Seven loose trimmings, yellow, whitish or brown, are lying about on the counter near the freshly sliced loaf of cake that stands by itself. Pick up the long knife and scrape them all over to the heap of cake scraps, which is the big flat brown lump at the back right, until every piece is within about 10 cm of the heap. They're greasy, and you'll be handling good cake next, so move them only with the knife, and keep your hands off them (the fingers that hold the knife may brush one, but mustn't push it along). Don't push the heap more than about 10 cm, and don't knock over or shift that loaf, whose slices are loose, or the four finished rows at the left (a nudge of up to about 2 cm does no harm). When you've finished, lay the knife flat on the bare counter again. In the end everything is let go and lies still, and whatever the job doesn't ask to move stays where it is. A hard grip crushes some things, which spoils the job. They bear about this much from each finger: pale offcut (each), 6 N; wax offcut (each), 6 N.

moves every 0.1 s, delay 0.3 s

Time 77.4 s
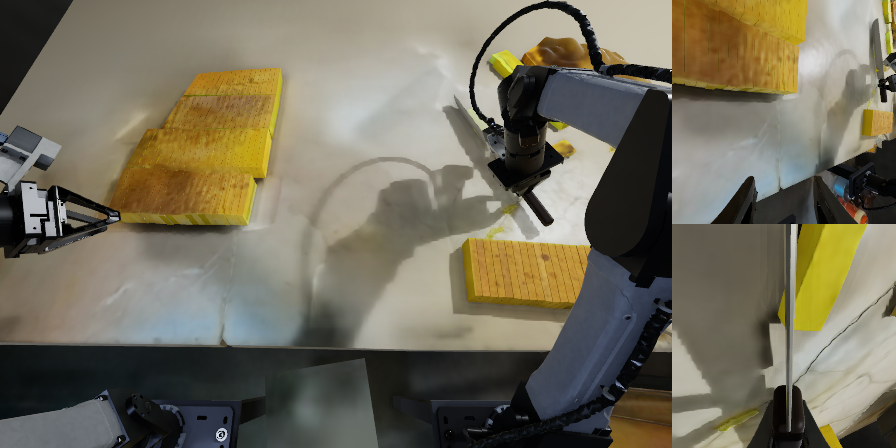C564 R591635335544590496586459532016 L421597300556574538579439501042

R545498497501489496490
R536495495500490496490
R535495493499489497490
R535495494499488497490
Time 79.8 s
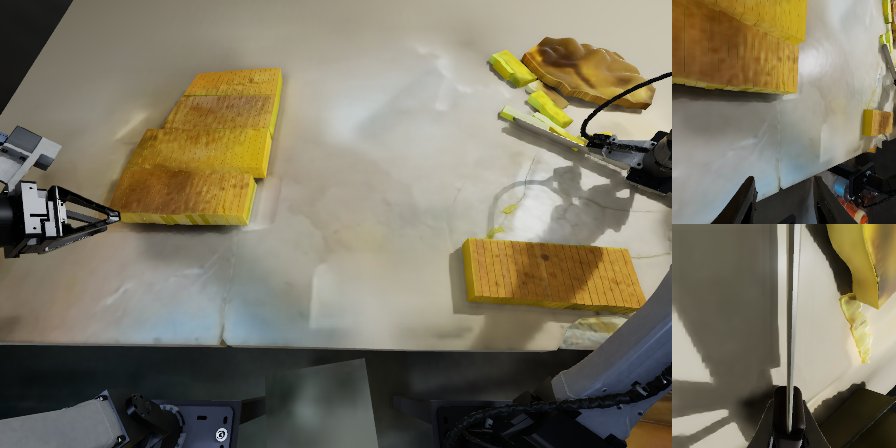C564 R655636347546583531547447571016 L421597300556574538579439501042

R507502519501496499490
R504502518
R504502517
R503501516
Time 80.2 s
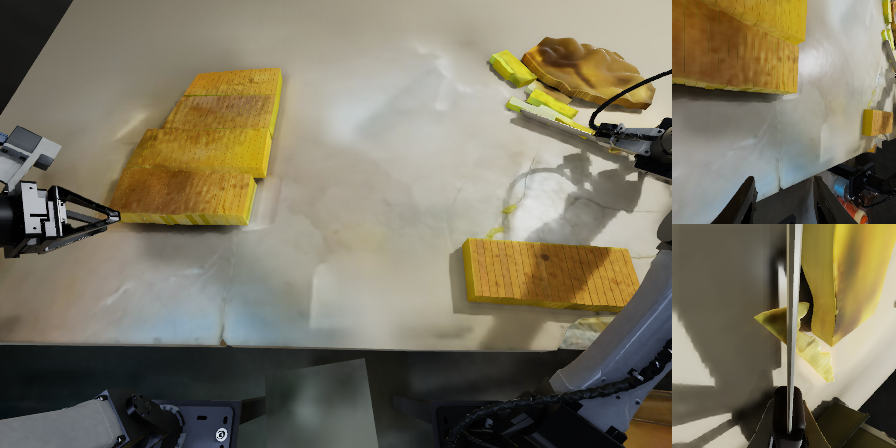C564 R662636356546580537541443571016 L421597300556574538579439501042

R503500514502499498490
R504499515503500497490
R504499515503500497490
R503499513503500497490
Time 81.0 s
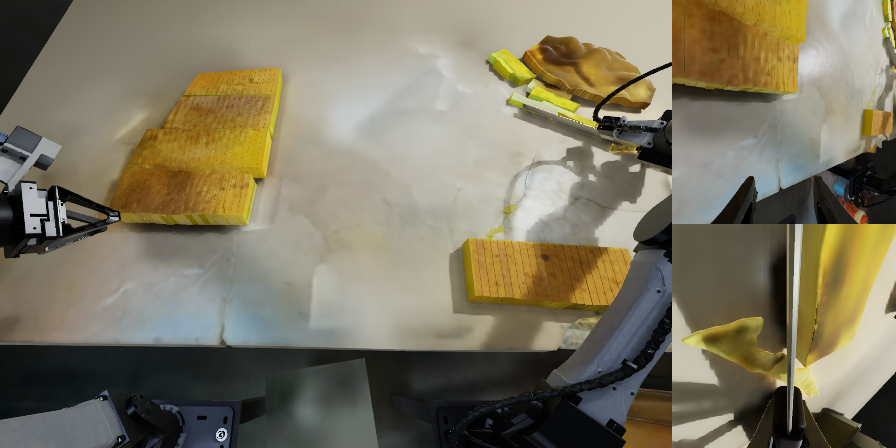C564 R665636361546581537541444572016 L421597300556574538579439501042

R502496513504500496490
R502496512504500497490
R501497510504500497490
R501497510504500497490
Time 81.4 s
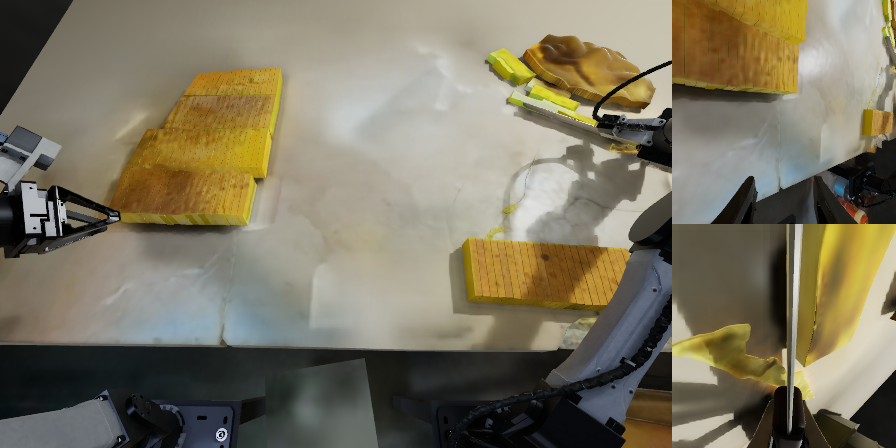C564 R665636362546580538540443572016 L421597300556574538579439501042

R501497510504500497490
R501497510504500497490
R501497509503500497490
R501499506503500498490
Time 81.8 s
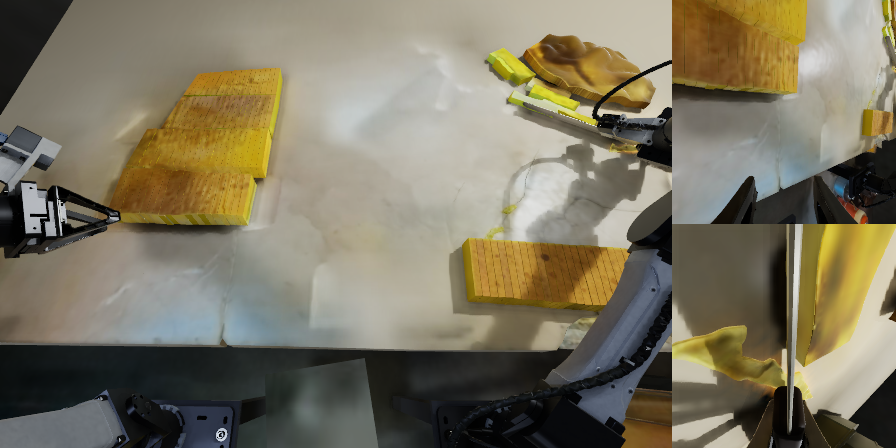C564 R665636363547580538540443571016 L421597300556574538579439501042

R502500503
hold
R502498498
R501498498
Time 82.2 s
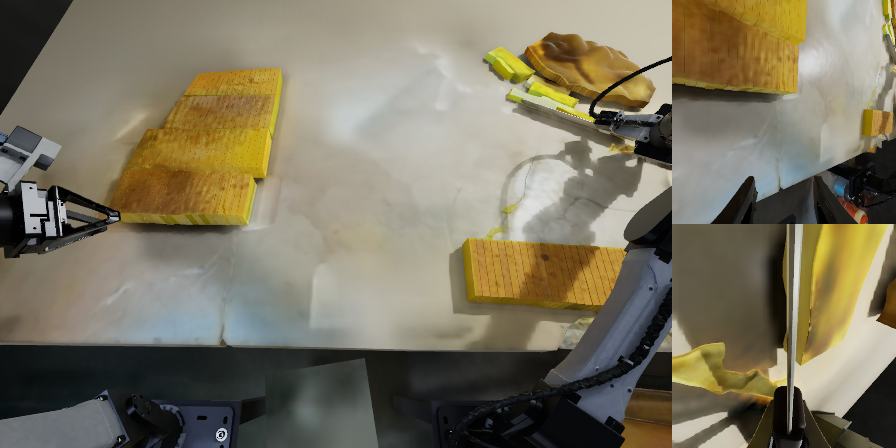C564 R665636365549578540538440570016 L421597300556574538579439501042

R501498498
R501498498
R501498498
R500498498
R500498499
R500498499
R500498498
R500498498
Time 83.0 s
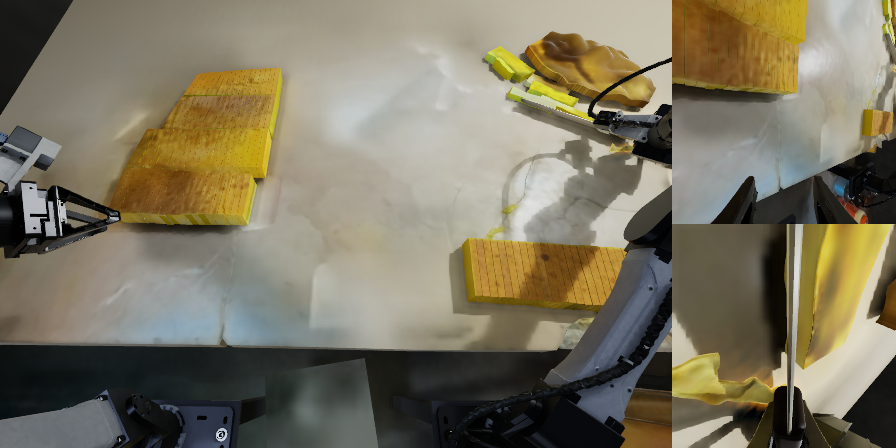C564 R665636366549577541538439569016 L421597300556574538579439501042

R496496495498500502490
R493495492497499504490
R490487484496499505490
R487478478495499506490
R482475471495499506490
R483471468496499505490
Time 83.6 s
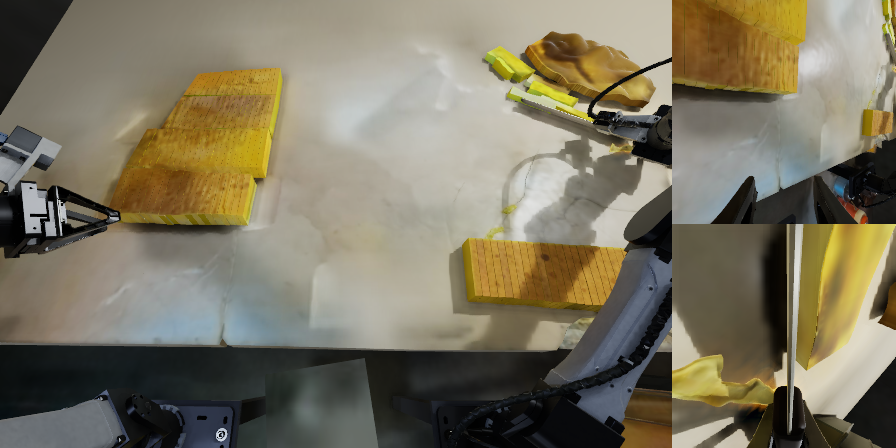C564 R665636365548578541539439569016 L421597300556574538579439501042

R483474466497499504490
R486475469499499503490
R490479480
R491483485502499501490
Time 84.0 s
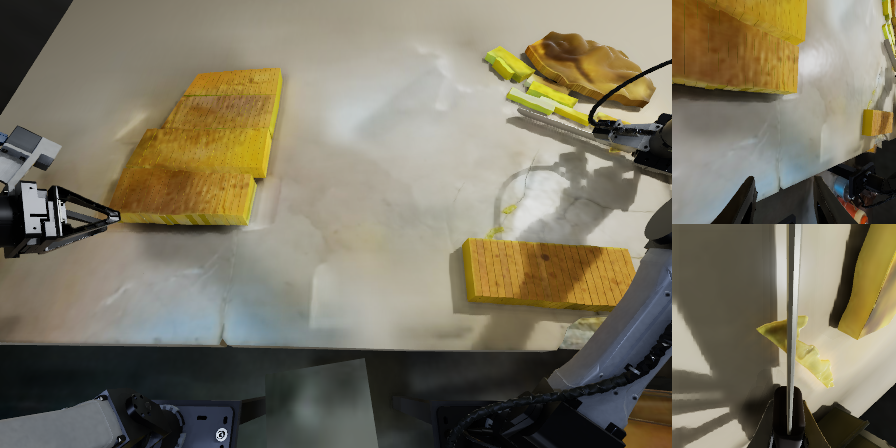C564 R660635355544584532543449575016 L421597300556574538579439501042

R492485488502499501490
R490486486502499502490
R492484488502499502490
R494482491503499501490
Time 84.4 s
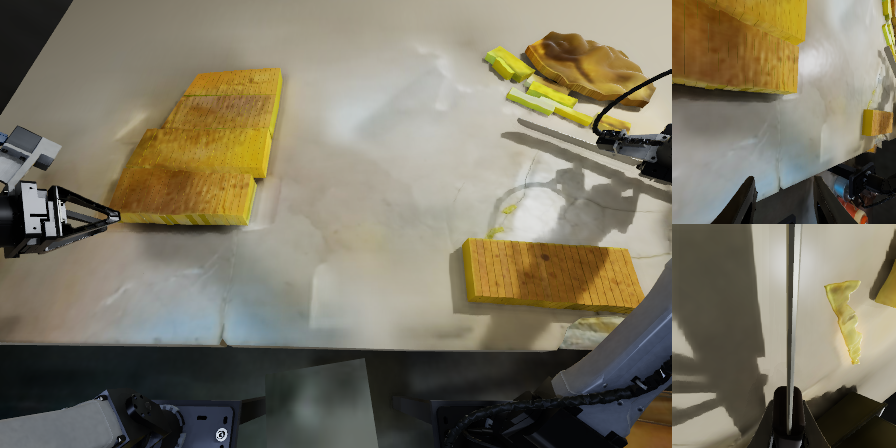C564 R656634346542586527544454577016 L421597300556574538579439501042

R497482497504499501490
R496484498504499501490
R496485498504499502490
R495486495503499502490
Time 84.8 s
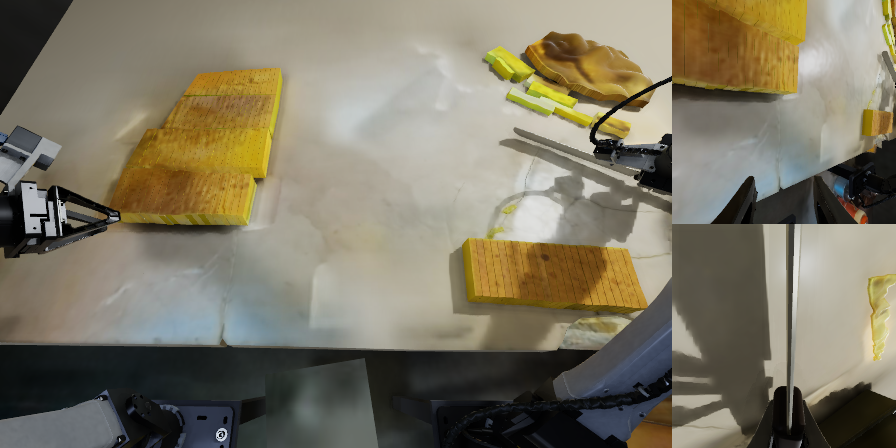C564 R654634340541588525545457578016 L421597300556574538579439501042

R495485494503500502490
R494485494503500502490
R495485497503499502490
R497485500504499502490
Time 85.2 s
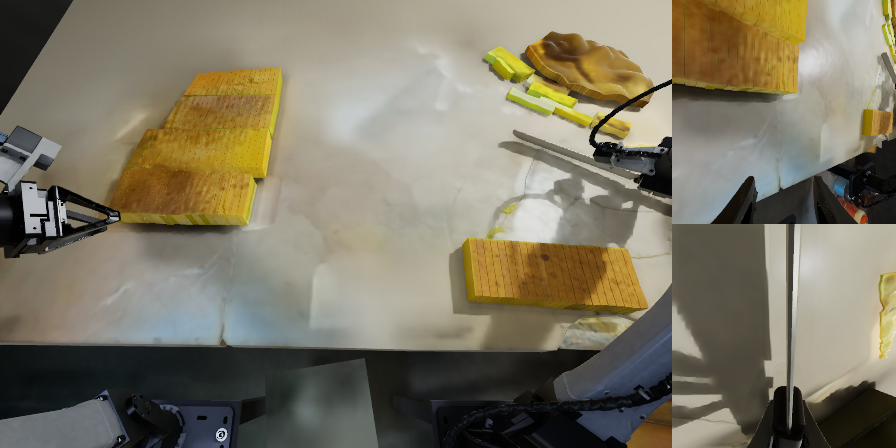C564 R653635339541588524545458579016 L421597300556574538579439501042

R498485502504499502490
R498485502504499502490
R497485502504499502490
R497485503504499502490
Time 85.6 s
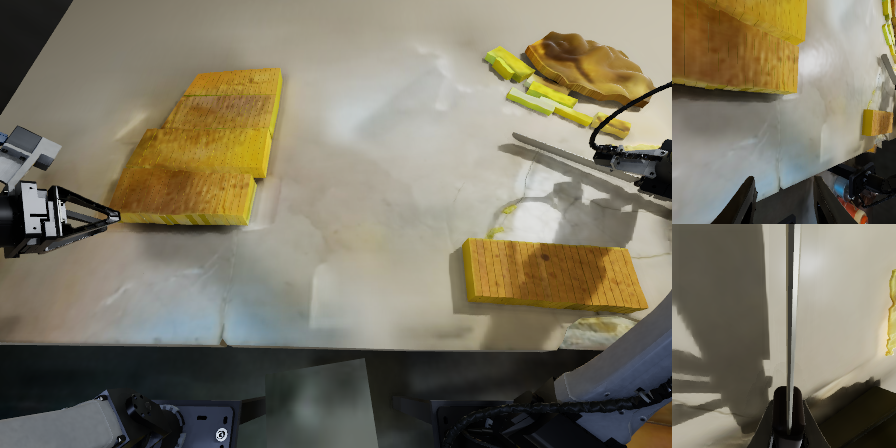C564 R653634337541588523546459579016 L421597300556574538579439501042

R497486502504499501490
R497491502503499502490
R497497502
R497503500
R498505500
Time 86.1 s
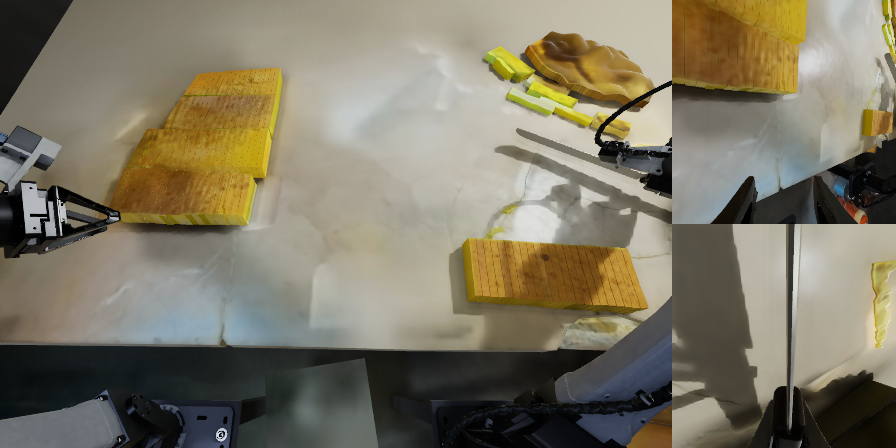C564 R653630337541587526545456577016 L421597300556574538579439501042

R499504500
R500503500
R501503500
R501503500
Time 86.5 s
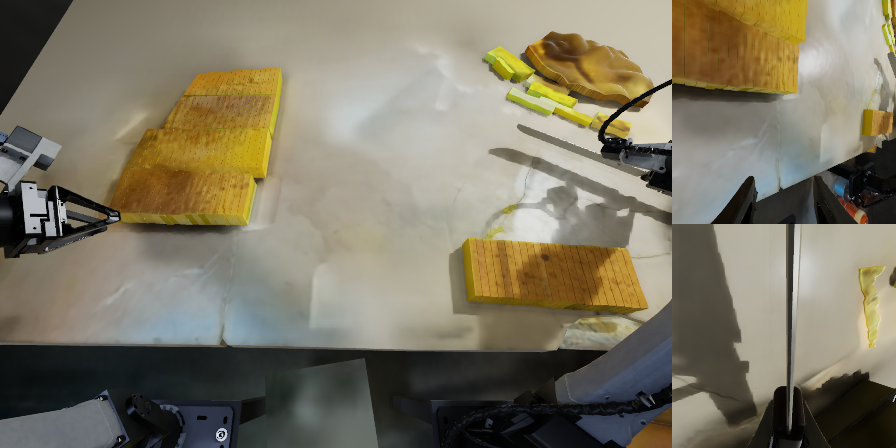C564 R652630337540588527545456578016 L421597300556574538579439501042

R501503500
R500503500
R501503500
R501503500
R501503500
R501503500
R500502500
R498502504501507498490
R496501507503513497490
R484504514504517496490
R472508521504518496490
R472510519503514497490
R470514517501514498490
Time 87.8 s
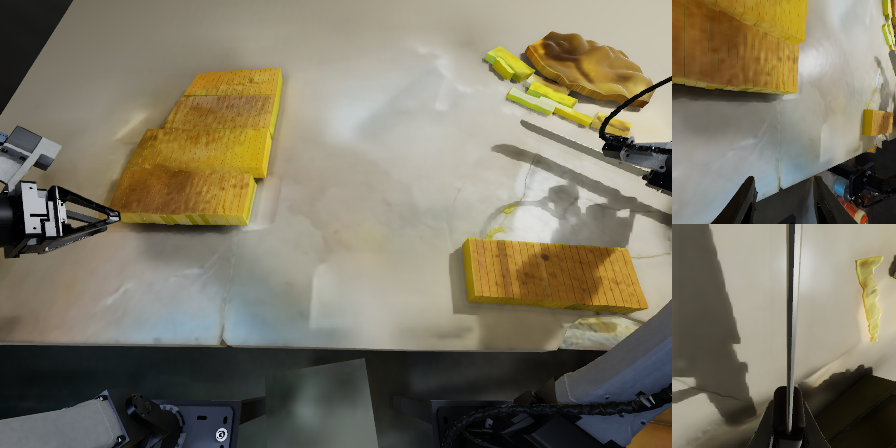C564 R652629338542587525550455574016 L421597300556574538579439501042

R474517513500516498490
R483517506499514498490
R487515507499514498490
R488509511499512497490
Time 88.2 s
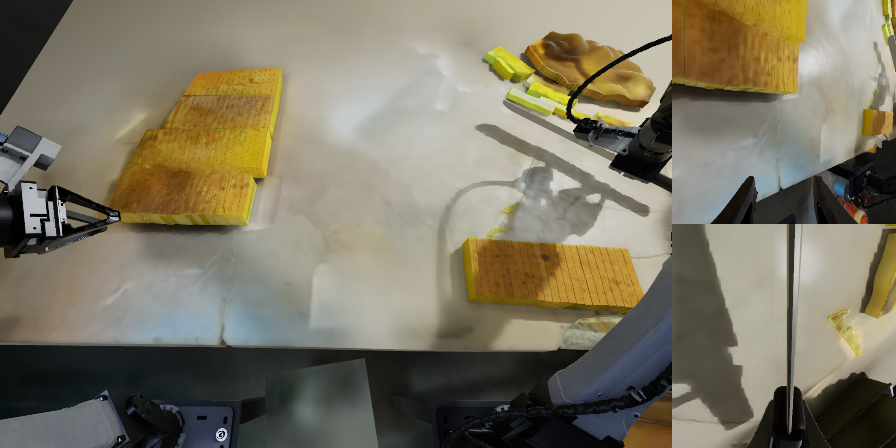C564 R641630346547585524556451566016 L421597300556574538579439501042

R490505513500511497490
R492505512499511497490
R494506507499511498490
R499505504498512498490
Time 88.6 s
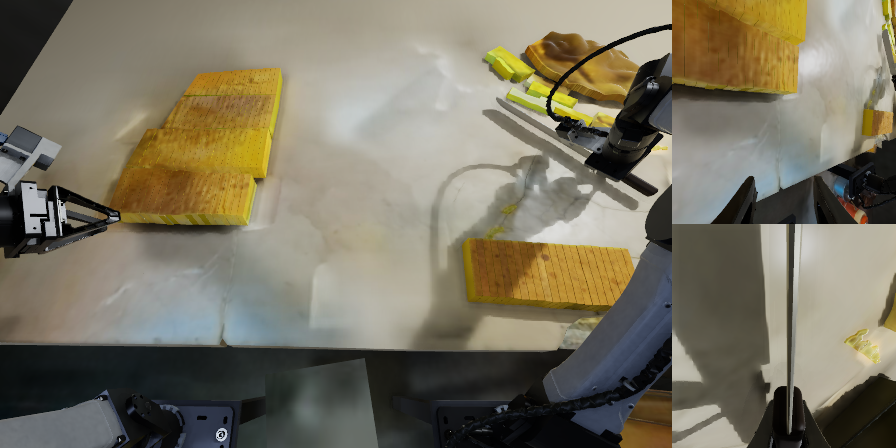C564 R637635349550585518563451560016 L421597300556574538579439501042

R501505501498512498490
R502504499498512498490
R501503498497511497490
R501503498497510497490
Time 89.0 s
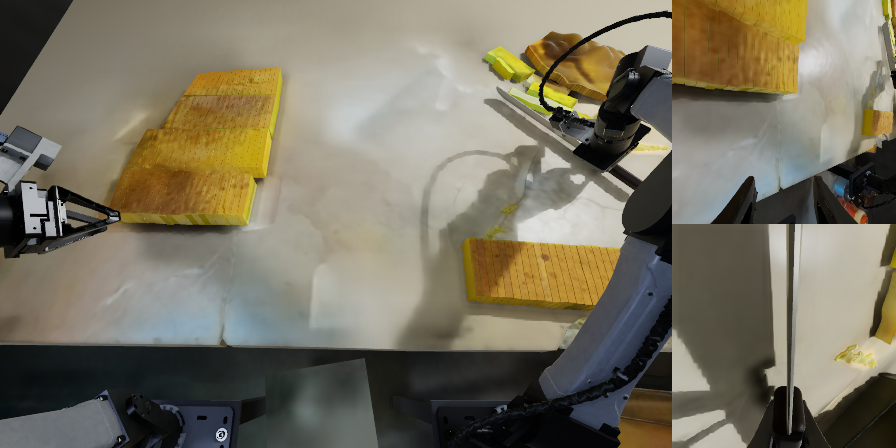C564 R636636353552584514568449553016 L421597300556574538579439501042

R502503500498510497490
R502502501498508497490
R503502502499506497490
R503501500499505497490
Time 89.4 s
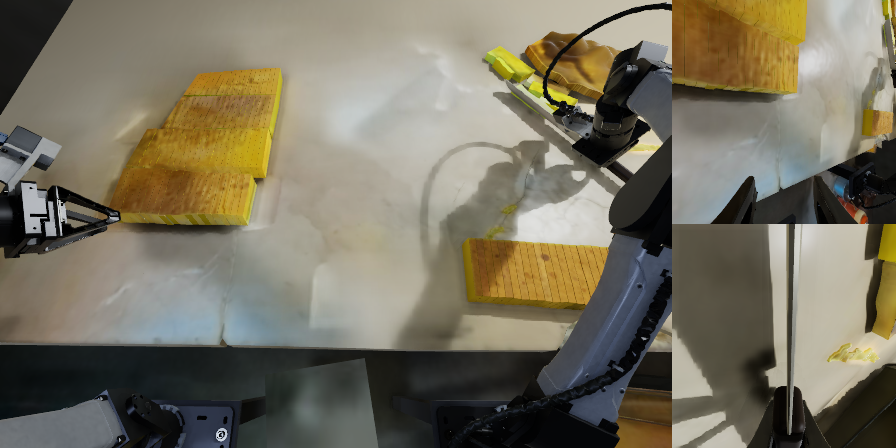C564 R637636354554584510572448546016 L421597300556574538579439501042

R503501498499505496490
R503501498500504496490
R504500499500504496490
R504500499500504496490
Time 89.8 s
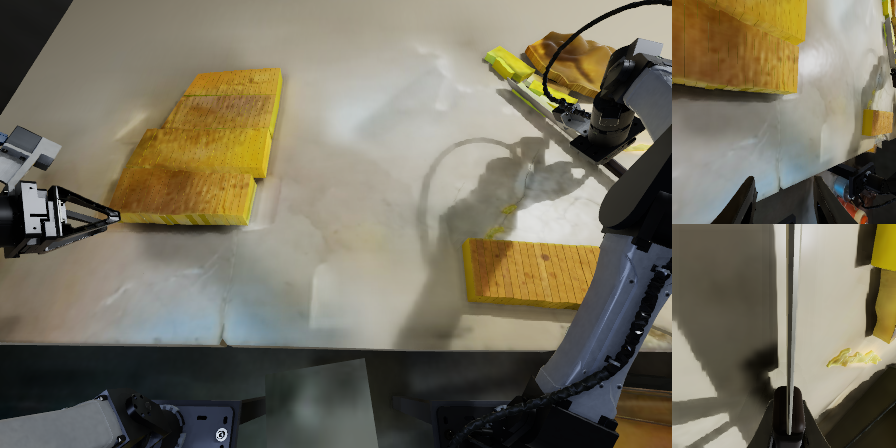C564 R637636356553584508574449545016 L421597300556574538579439501042

R503500499500504496490
R504500499500503496490
R504500499500503497490
R503500500
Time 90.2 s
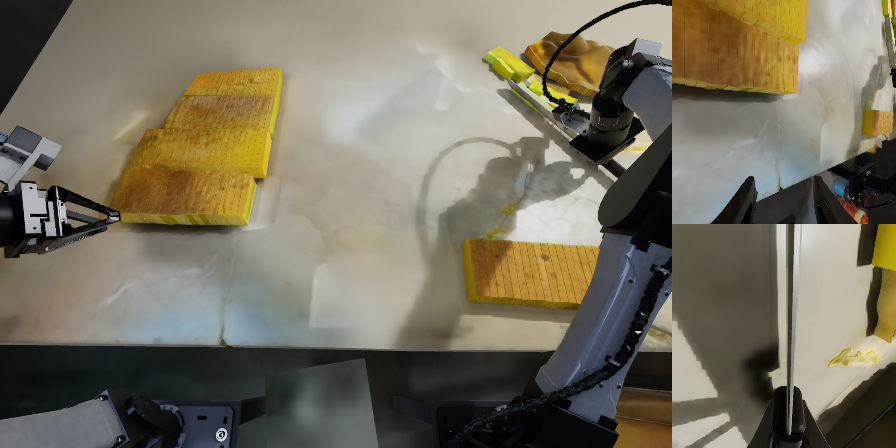C564 R636636355554584507574449544016 L421597300556574538579439501042

R503501500
R503501499
R503500498
R502500498
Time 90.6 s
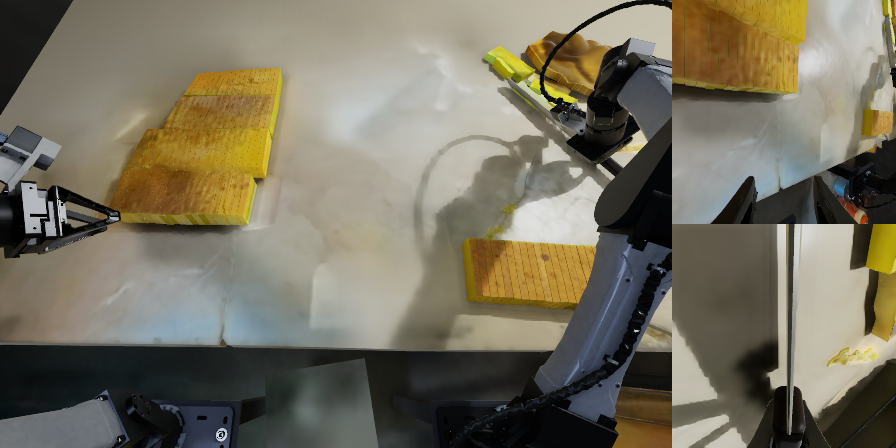C564 R636636356556583506574447543016 L421597300556574538579439501042

R502500498
R501501498
R501501498
hold
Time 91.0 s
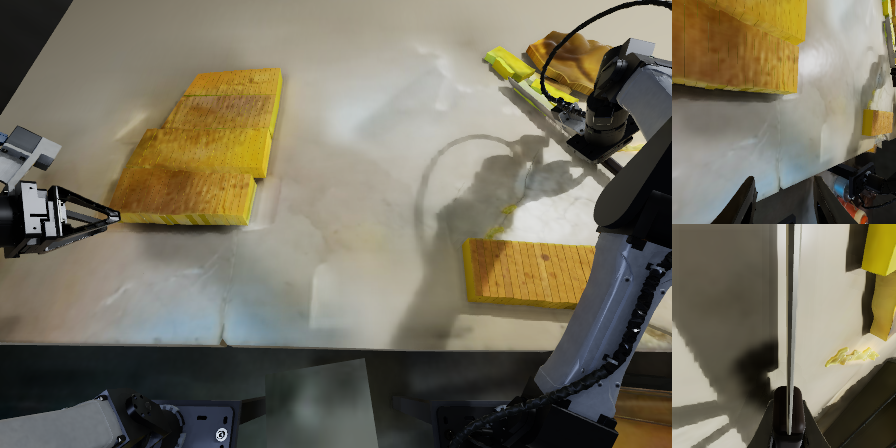C564 R637636356557582506573446542016 L421597300556574538579439501042

R501501498
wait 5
R498499498499499501490
R495497497499499503490
R491490495500496504490
R488483494501494504490
R488479488501490505490
R488473484500486506490
R490474483500482506490
R492477485500480505490
R492481489501480505490
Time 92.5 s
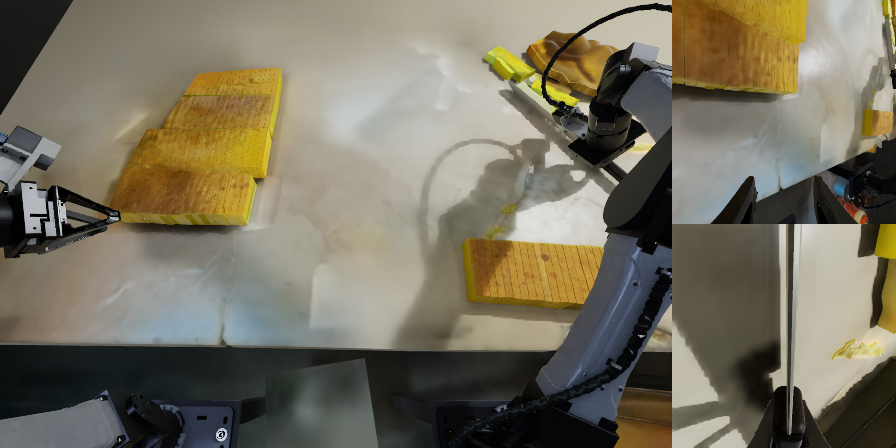C564 R636636352555583507573448544016 L421597300556574538579439501042

R492483493502482505490
R491485496502484505490
R489486498503486504490
R488486502503488504490
